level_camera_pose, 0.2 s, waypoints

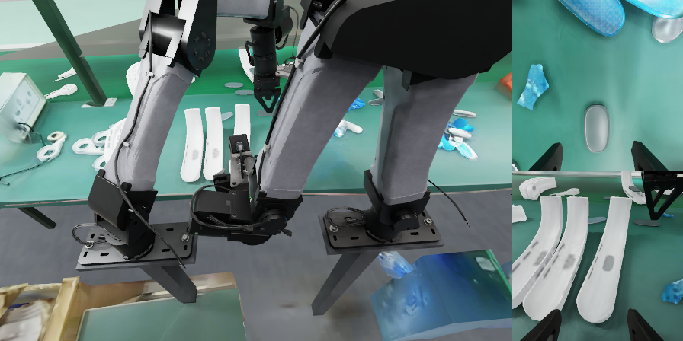R -51 415 345, -21 34 92, 98 2 21, 62. L 23 417 598, 9 100 -2, -1 -2 -100, 61. Camera 458, -3 77 64, 100 3 0
R487604336479534592598502521062 L506604400509600498499498400061

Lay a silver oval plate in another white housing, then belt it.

R487608339480534592598499521063 L508609400510599499498499400061
